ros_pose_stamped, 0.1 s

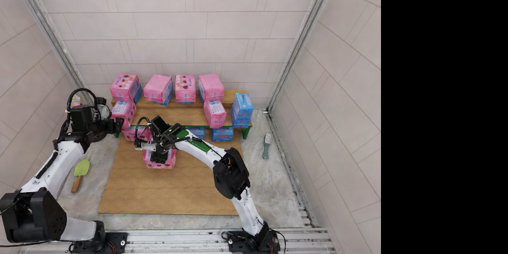R 330 110 132, 10 50 -86, -99 3 -10, 67. L 449 295 252, 85 -15 -51, 18 98 1, 92. Camera -105 -59 860, 64 0 -77, -1 -100 -1
right_pose: {position: {x: 0.3301, y: 0.1103, z: 0.1320}, orientation: {x: -0.679, y: 0.683, z: 0.147, w: 0.223}}
right_gripper: {position: 0.0666}
left_pose: {position: {x: 0.4487, y: 0.2955, z: 0.2522}, orientation: {x: 0.078, y: 0.865, z: -0.040, w: 0.494}}
left_gripper: {position: 0.0924}

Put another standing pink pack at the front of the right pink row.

right_pose: {position: {x: 0.3290, y: 0.1097, z: 0.0984}, orientation: {x: -0.681, y: 0.688, z: 0.158, w: 0.196}}
right_gripper: {position: 0.0247}
left_pose: {position: {x: 0.4485, y: 0.2961, z: 0.2519}, orientation: {x: 0.078, y: 0.866, z: -0.040, w: 0.492}}
left_gripper: {position: 0.0925}
